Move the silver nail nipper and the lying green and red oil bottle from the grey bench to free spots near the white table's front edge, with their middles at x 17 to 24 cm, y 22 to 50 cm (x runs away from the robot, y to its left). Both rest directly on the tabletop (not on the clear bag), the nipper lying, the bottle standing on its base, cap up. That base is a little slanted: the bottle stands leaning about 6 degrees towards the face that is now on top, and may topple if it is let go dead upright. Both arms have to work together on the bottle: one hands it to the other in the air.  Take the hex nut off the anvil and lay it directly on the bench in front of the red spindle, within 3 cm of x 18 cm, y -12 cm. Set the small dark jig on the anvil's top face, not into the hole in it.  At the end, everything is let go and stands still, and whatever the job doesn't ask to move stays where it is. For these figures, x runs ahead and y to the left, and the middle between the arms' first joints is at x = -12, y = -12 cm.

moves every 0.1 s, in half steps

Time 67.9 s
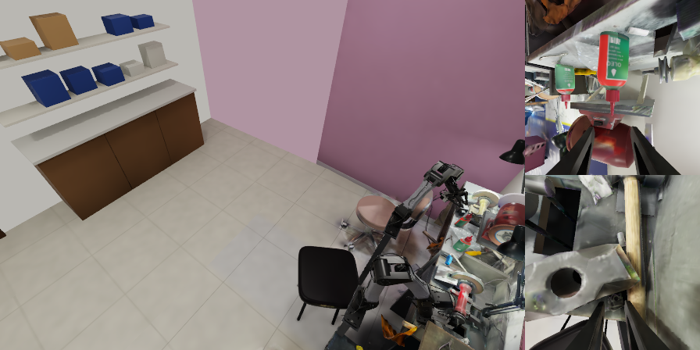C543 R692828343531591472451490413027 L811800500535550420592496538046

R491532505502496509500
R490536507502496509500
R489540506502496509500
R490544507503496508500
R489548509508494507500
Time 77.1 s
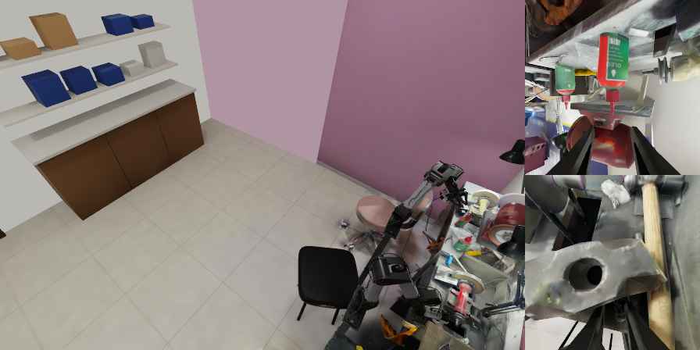C543 R694833347548583473455497411027 L811801501535550421592496538046

R493504508504504505500
R491502505504504505500
R491504502504504505500
R491504502504504505500
R491502502504504505500
R491502502504504505500
R491504502504504505500
R493502500
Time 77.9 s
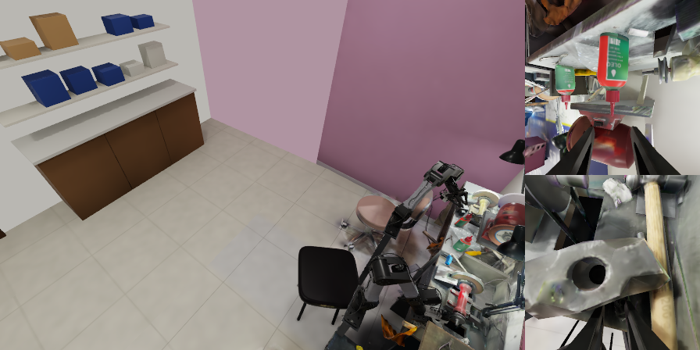C543 R694833348548583473454498411027 L811801501535550421592496538046

R494500502
R494500502
R496502501
R496502501
hold
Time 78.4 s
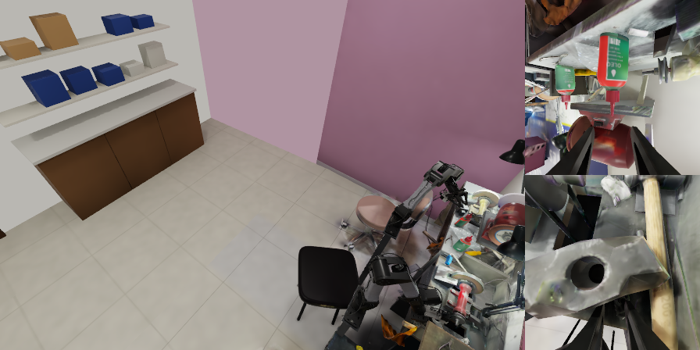C543 R694833348547584474453499412027 L811801501535550421592496538046

hold
R500488497499498498500
R506474495500498497500
R501478484496500498508
R499482473489504496508
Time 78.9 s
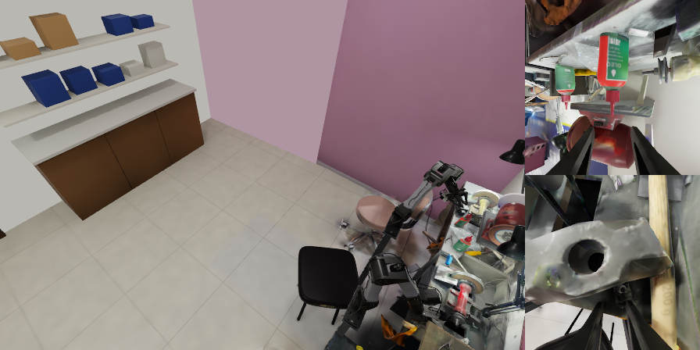C543 R691834349543587477454499411032 L811801501535550421592496538046

R504492466488506494500
R506502465487506493500
R508502468487504493500
R511504479490502493500
R510508487492500493500
